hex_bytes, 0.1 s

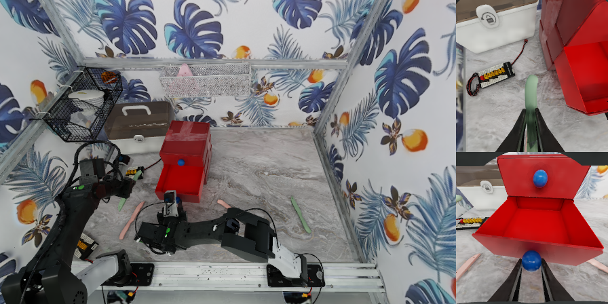R -200 757 352, -4 36 93, 100 0 5, 28. L -375 705 412, 17 77 62, 96 0 -26, 16. Camera 872, 0 78 63, 100 0 0

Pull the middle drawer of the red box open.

7F37FC7E1800800800FFF800800800800800800FFF
